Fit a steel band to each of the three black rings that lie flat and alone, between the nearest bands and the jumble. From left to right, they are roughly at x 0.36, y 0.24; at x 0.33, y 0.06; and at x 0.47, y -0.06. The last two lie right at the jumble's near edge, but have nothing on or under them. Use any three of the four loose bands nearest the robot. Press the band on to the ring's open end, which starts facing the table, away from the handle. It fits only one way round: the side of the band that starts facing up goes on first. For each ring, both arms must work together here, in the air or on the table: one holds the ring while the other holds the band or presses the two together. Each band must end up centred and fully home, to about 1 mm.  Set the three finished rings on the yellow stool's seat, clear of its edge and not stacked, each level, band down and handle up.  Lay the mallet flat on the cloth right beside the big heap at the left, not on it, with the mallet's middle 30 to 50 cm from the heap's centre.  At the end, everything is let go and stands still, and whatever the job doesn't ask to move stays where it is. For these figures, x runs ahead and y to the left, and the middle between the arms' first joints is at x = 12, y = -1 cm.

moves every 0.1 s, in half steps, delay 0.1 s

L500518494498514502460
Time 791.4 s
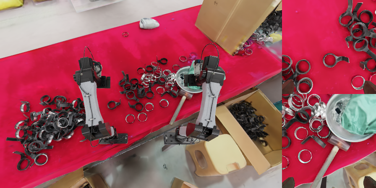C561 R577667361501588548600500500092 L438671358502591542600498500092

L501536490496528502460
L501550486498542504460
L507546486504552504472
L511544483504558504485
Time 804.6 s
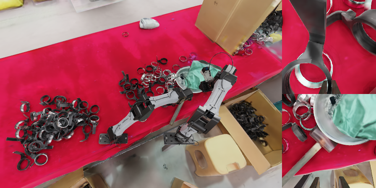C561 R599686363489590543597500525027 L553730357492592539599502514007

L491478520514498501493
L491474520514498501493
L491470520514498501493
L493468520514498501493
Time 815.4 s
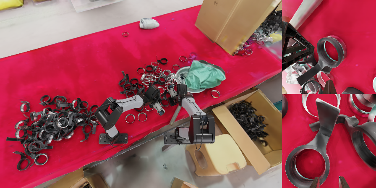C561 R556731361482589542592500540027 L535722353558577529430564469000

hold
hold
hold
hold
hold
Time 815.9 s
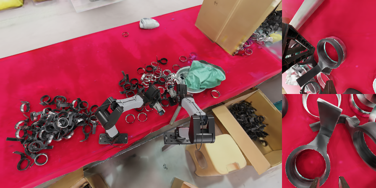C561 R555731361482589542592500540027 L535722353558577528430564469000

hold
hold
hold
hold
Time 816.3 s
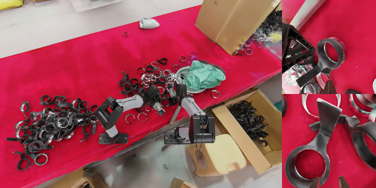C561 R555731361483589542592499540027 L535722353559576527431565468000

R496508504
R494516508
R494522504
R498518498
R498514500
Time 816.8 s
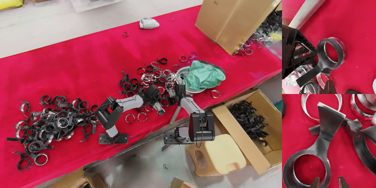C561 R554733362482589542592499540027 L535722353559576527431565468000

R498514504
R496518504
R496520502
R498516500
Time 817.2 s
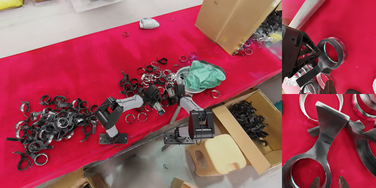C561 R554735363483589543592499540027 L535722353559576527431565468000

R500510498
R500504498
hold
hold
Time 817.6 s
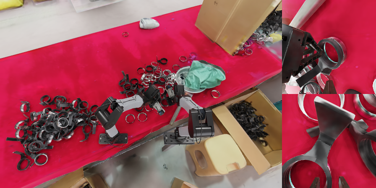C561 R554736364483589542592499540027 L535722353559576527431565468000

hold
R500502498500498500473 L506510502
R500502498500498500473 L514520507
R500502498500498500493 L516528507
R500500498500498500494 L518530507
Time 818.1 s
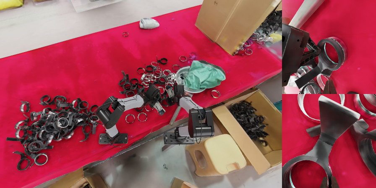C561 R554736364483589542592499540007 L536724354559576527431565468000

R500500498500498500494 L514516503
R500500498500498500494 L512512503
L514508505
L514512505
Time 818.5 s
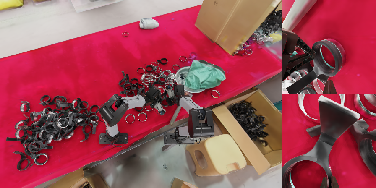C561 R554736363483589542592499540007 L537728355559576527431564467000

L512510503
L510508501
L510506501
L510510501
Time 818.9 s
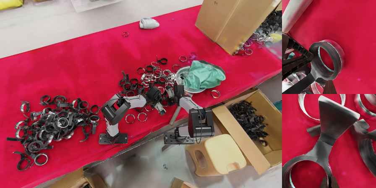C561 R554736363483589542591499541007 L538731356559576527431564467000

L506512498
L504510496
L504504494
L502504494
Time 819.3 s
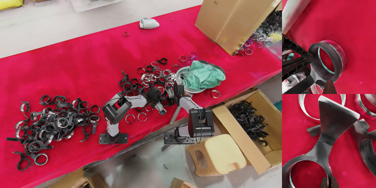C561 R554736363483589542591499541007 L539732357559576527431565467000

L502504494
L502504494
L502502494
L502502496
hold
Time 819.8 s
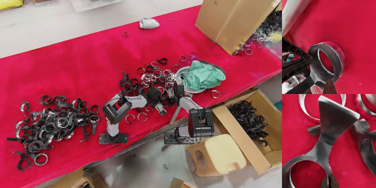C561 R554737363482589542591499541007 L539732356559576527431565468000

hold
hold
L502506498
R500500502 L502512498
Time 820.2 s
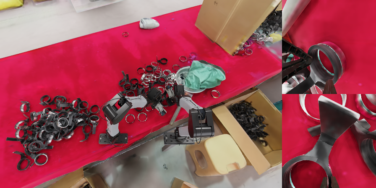C561 R553736363482589542591499541007 L539733356559576527431565468000

L502516498
L500518498
R500502500 L498516498
R500506500 L496518496
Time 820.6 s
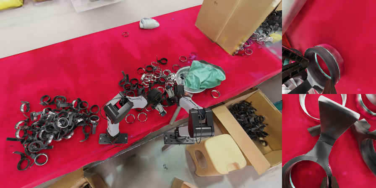C561 R553737363482589542591499541007 L540735356559576528431565468000

R500512498 L492522494
R500516496 L490526492
R500520496 L488528491
R500522496 L487528489
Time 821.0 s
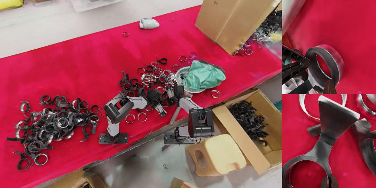C561 R553737363482589542591499541007 L540736356560575529432567469000

R500518498 L488524491
R502518498 L488524491
R502518496 L488522491496500506500
R500518496 L488522491496500506500
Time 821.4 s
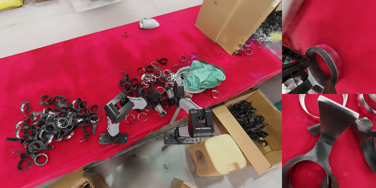C561 R553738363482588543591499541007 L540736356561574529433567469000

R500518496 L488522491496500506500
R502518496 L488522491496500506500
R502518496 L488522491496500506500
R502518496 L488522491496500506500
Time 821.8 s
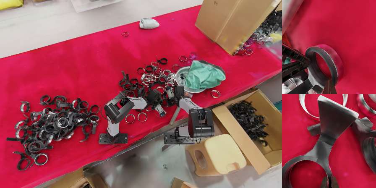C561 R553738363482588543591499541007 L540736356561574530433568469000

R500518496 L500504502498500502500
R500518496 L513484511502500498500
R499502512500502500494 L502460506
R500484530506502500494 L490434501
R501448528506502500494 L478410497504500494500
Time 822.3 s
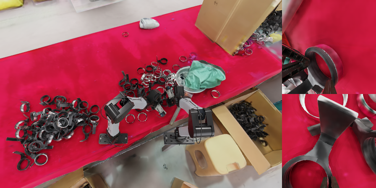C561 R553738363482588543591499541007 L539737355559576528431565468000

R501410528506502500494 L480382501511500487500
R503370528512504501494 L492368506509492478540
R506342534520504501494 L498374506503482478540
R525362521518510501494 L511402511499476478536
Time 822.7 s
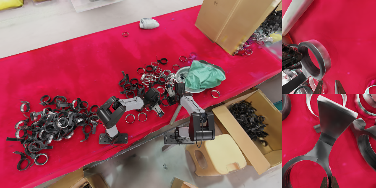C561 R553728361482590539591500541007 L533728351557578527431563465028

R544392508514516501494 L527412519499472476515
R554418497510518501495 L535416522501472474507
R563442491510520499494 L541414524501472474500
R569456489512520499494 L543414526501472472500
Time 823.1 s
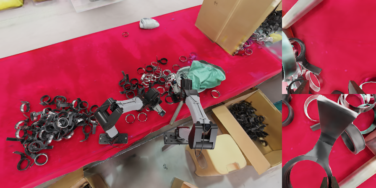C561 R560715359485590541594501533007 L533725350555578529437562453053

R573468484510520499494 L545416528501472472500
R573482474506520498494 L545422526499472474500
R572494468502518498494 L545424526499472474500
R570502463500518498494 L545430526497472476500
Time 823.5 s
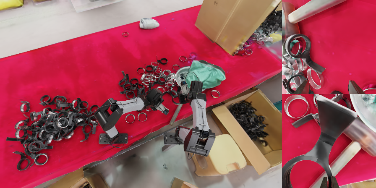C561 R573712354491589546598500519007 L536722351556576533448563443053

R570508463500516498494 L543434524497472476500
R570510461502514498494 L545436524497470476500
R566512463502512498494 L543436524497472476500
R564514463502510498494 L543436524497470476500
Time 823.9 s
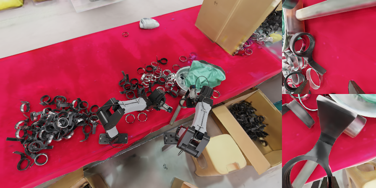C561 R586714347497589545600501505007 L540721351555576536459562433053

R564518463502510498494 L543434524497470476500
R564520463500508498494 L543434524497472476500
R564524465500508498494 L543436524497472476500
R566528465500506496494 L541438524497470476500
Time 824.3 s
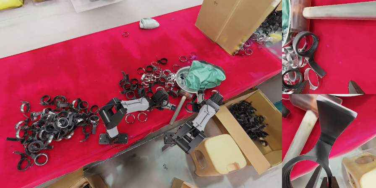C561 R597718340502590544600501494007 L543720352553575539471560425053

R566528467502506496494 L541440520497470478500
R566530465502506496494 L541440522495470478500
R568532465502506498494 L543438522495470476500
R566532467502506498494 L543438524497472476500
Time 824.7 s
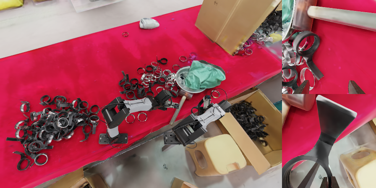C561 R608723333506590544599501486007 L547720352550576542483556419053

R566532467502506498494 L543438522497472476500
R568530465502506496494 L543440520497470476500
R568530465502506496494 L541440520497470476500
R570528465502506496495 L541438520497470474500
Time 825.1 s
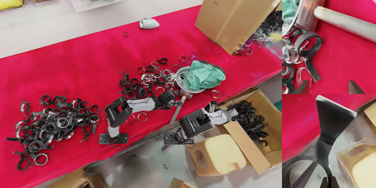C561 R618730326508590543598501479007 L550720352548576544497552414053

R576526466502508496495 L541438522497470474500
R582520466502508494495 L543438522497472476500
R590516467503508490494 L543440520495472476500
R592516467503510490495 L543440520495470474500
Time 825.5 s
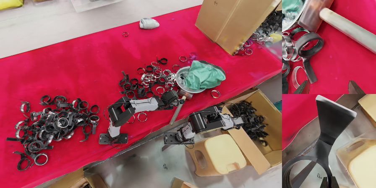C561 R627737319509590542596504472007 L553720352545576546510547412053

R590516467503510490495 L543440520497470474500
R590518465502510492495 L543440520497470474500
R592520463500510492494 L543440520497470476500
R592520463500512492495 L541440520497472476500
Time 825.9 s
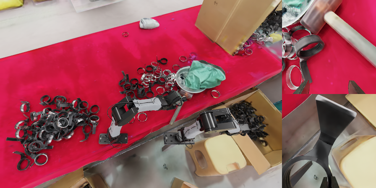C561 R638742313512590542594503465007 L557720353542577548524541412053

R592522461500512492495 L543438520497472474500
R592522459500512492495 L543438518497470474500
R590524457500512492495 L543440518497470474500
R590524457500514492494 L543440518497470474500
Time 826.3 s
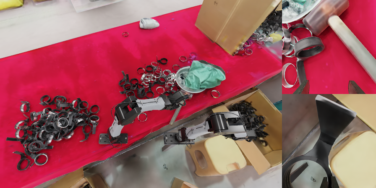C561 R649748306516590540591502459007 L560720353539578549538535414053

R590526457500514492495 L541442518497470476500
R590526457500514494494 L541440520497472476500
R590528457500514494495 L543440518497472474500
R590528455500516494495 L543440518497470474500
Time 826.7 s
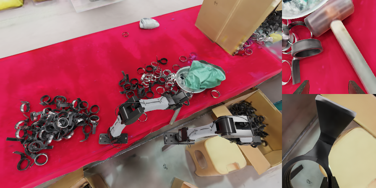C561 R661754299519590539588501453007 L563720353535579549550529418053

R588528454500516494495 L543442518497470474500
R589530452498518496495 L543442518497470474500
R589534450498518496495 L541442518497470474500
R587536450498518496495 L541442516497472474500
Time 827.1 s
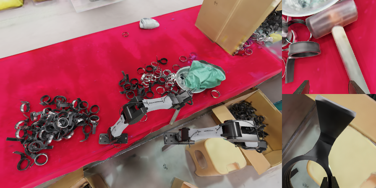C561 R672759293523590538585501447007 L567720354532581550562522425053

R577546452498518498495 L541446516497472474500
R570556454498516498495 L541448516497472474500
R566560457498516498495 L541452516497472476500
R558570463496514498495 L541462516497472476500
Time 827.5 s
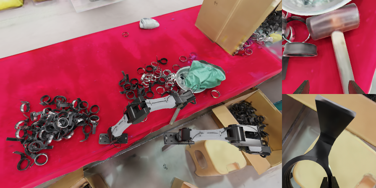C561 R682767287526589537581501441007 L571720354529582549572515432053

R550576468496512498495 L541470516497472476500
R541578472496510498495 L537476516497472476500
R529576477498508498495 L533480516499476478500
R523566479498508498495 L529478514503482480500
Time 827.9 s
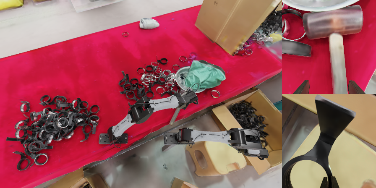C561 R687780285527590536579501438007 L574724354527583548581508442053

R521554483496506498495 L527474513505488482500
R523544485496506496495 L527470515507490482500
R523536485496506496495 L525470515507492484500
R521524485498506496495 L521468515507494486500
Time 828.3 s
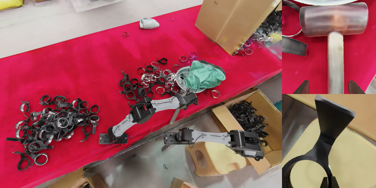C561 R688788284527590535578501438007 L575728354526584548584504447053

R519522487498504496494 L519472513509496488500
R521520487496504496495 L519472513509496488500
R521522487496504496495 L515480511508498490500
R519524487 L511488511506498492500
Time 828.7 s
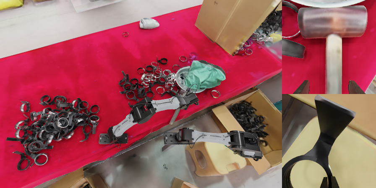C561 R688791284527590535578501437007 L576728355528583549585502448053

R519526487 L507494510506498494500
R519524487 L507492510506498494500
R519518487 L507486510506498494500
R519512487 L509480510506498494500
